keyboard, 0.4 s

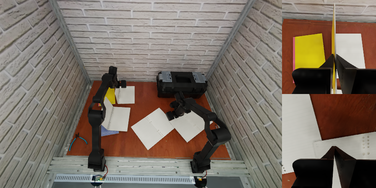R 278 839 460, -6 98 17, 92 -1 39, 0. L -203 749 689, -1 85 53, 100 -1 3, 2. Camera 890, 1 78 63, 100 -1 0

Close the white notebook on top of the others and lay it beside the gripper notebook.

R> a7 f1 k1 L> d8 w1 j3 x1
